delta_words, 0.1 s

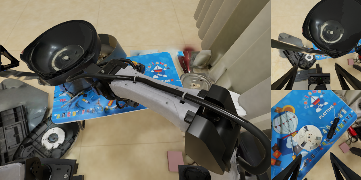R -12 501 250, 30 87 39, 82 -3 -57, 69. L -372 283 233, 3 88 48, 100 -1 -3, 92. Camera 587, 0 88 47, 100 0 0

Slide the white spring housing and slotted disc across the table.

R left 24 down 15 tipaway 2 ccw 5 open 1 L right 0 tipaway 0
